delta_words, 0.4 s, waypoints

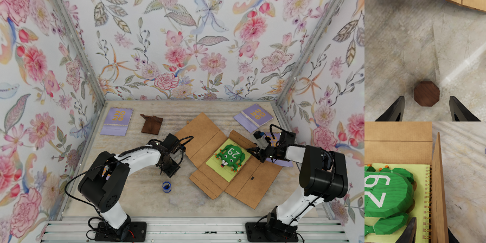R 358 828 507, -61 59 53, 67 2 74, 26. L -51 846 402, 17 97 17, 70 1 -71, 57. Camera 878, 1 77 64, 100 -1 0

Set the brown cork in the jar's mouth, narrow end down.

R right 0 tipaway 0 close 1 L right 1 down 13 away 1 tipaway 1 open 1
